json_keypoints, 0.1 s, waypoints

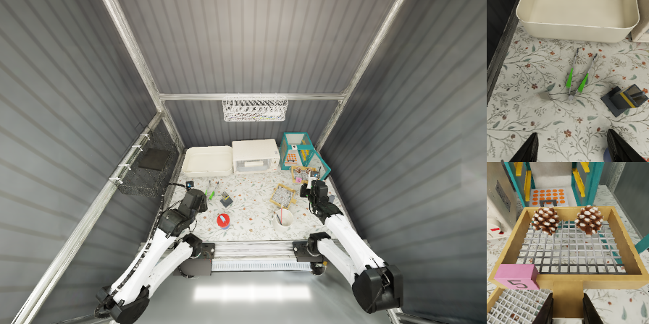R 294 -313 166, 83 -16 -53, -16 -99 4, 26. L 195 284 208, 70 12 -71, 17 -99 0, 61. Camera -115 49 882, 63 0 -77, -1 -100 -1
{"right": {"points": [194.1, -293.5, 229.5, 297.9, -290.1, 165.3, 290.4, -335.1, 166.9]}, "left": {"points": [111.2, 269.6, 292.6, 201.5, 244.2, 207.7, 187.8, 323.5, 207.5]}}

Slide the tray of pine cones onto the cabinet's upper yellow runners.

{"right": {"points": [213.0, -296.2, 242.9, 323.0, -297.4, 193.9, 321.0, -317.3, 194.0]}, "left": {"points": [111.6, 269.7, 292.5, 202.1, 244.9, 207.6, 188.0, 324.1, 207.5]}}
